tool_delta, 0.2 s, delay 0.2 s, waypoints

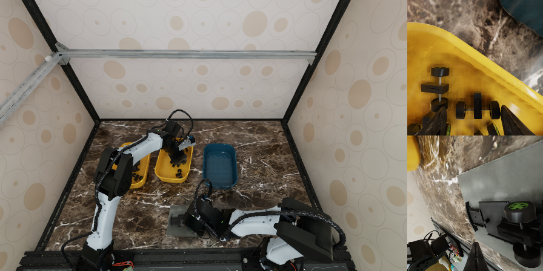R -75 821 243, -71 68 18, 64 73 -25, 0. L -99 833 568, 33 92 22, 51 1 -86, 63. Camera 866, 1 76 65, 100 -2 0

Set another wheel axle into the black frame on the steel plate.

R500500500500500500500 L494505510499498500501
